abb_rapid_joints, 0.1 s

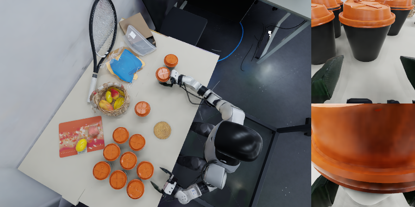R joints -31 -31 -13 35 22 1 30, 407 -274 49, 96 18 -20, 19 -98 0, 68. L joints 13 2 49 -18 -12 5 -58, 205 268 44, 97 -17 -17, -18 -98 1, 81. Camera 277 126 955, 11 -24 -96, -91 -41 0
T_ROB_R: MoveAbsJ [-31.0,-30.9,-12.6,34.8,22.4,1.3,29.5], vmax, fine, tool0;
T_ROB_R: g_MoveTo 68.1;
T_ROB_L: MoveAbsJ [13.0,1.6,48.7,-17.6,-12.4,5.4,-57.7], vmax, fine, tool0;
T_ROB_L: g_MoveTo 81.1;

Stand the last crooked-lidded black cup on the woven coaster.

T_ROB_R: MoveAbsJ [-31.7,-31.1,-12.5,35.4,22.7,1.0,29.9], vmax, fine, tool0;
T_ROB_R: g_MoveTo 58.5;
T_ROB_L: MoveAbsJ [13.2,1.6,48.9,-17.8,-12.7,5.6,-57.6], vmax, fine, tool0;
T_ROB_L: g_MoveTo 81.6;
